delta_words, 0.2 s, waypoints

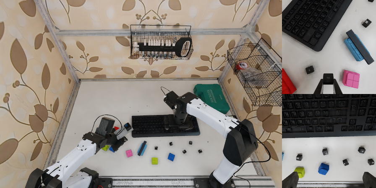R 183 772 382, 0 100 -1, 100 0 0, 94. L -101 817 335, 52 80 30, 54 -3 -84, 14. Camera 905, -1 78 63, 100 1 0

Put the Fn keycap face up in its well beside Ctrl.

R left 1 tipaway 0 L right 11 up 6 away 7 tipaway 3 cw 3 tipright 4 close 14
